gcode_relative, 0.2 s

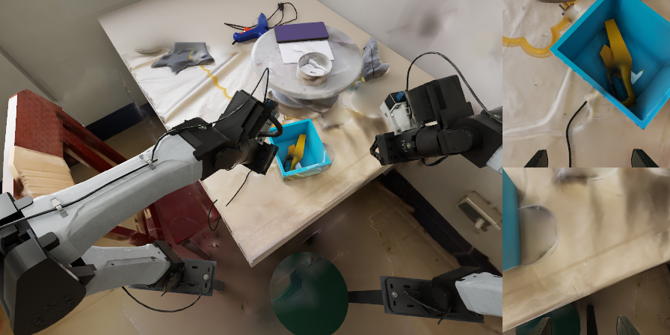R 311 -189 149, 44 12 -89, 28 -96 0, 48. L 283 109 155, 50 -28 -82, -48 -88 0, 61. Camera -29 85 658, 46 7 -88, 9 -100 -4

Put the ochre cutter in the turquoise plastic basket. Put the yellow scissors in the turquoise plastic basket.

T1 G91 G1 X0.0 Y0.0 Z0.0 A0.0 B0.0 C0.0 S48.4
T2 G91 G1 X0.4 Y0.3 Z0.1 A0.1 B0.2 C0.0 S61.9
